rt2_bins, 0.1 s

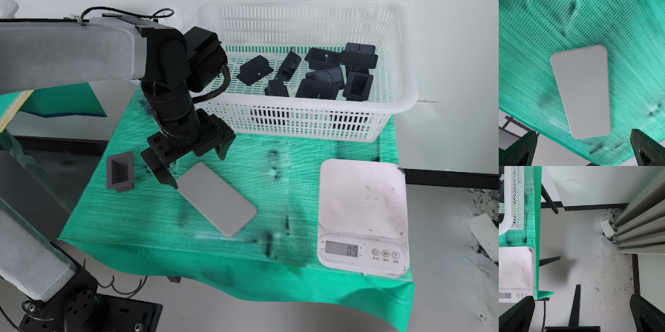R 275 -354 313, 45 0 -89, -1 -100 0, 92. L 253 190 89, 0 -3 -100, 72 -69 2, 92. Camera -79 -7 565, 58 18 -79, 18 -98 -9

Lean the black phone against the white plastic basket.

0 128 128 128 128 128 128 0 128 127 118 129 128 129 0
